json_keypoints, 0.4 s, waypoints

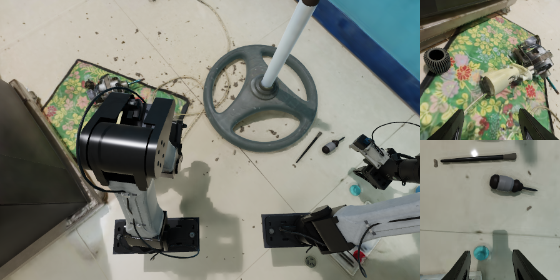R 164 -415 114, 23 16 -96, 67 -74 4, 48. L 254 271 126, 39 69 -61, 91 -19 36, 65. Camera 60 64 859, 26 -3 -96, -4 -100 2
{"right": {"points": [136.8, -434.3, 229.5, 141.6, -390.0, 113.1, 186.9, -440.3, 115.5]}, "left": {"points": [207.4, 187.8, 199.0, 292.4, 262.8, 141.0, 214.9, 279.2, 110.7]}}

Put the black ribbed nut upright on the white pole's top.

{"right": {"points": [115.2, -436.9, 200.2, 105.3, -397.3, 82.4, 149.5, -448.6, 80.9]}, "left": {"points": [207.2, 220.2, 174.8, 274.5, 312.2, 117.9, 191.2, 321.6, 99.2]}}
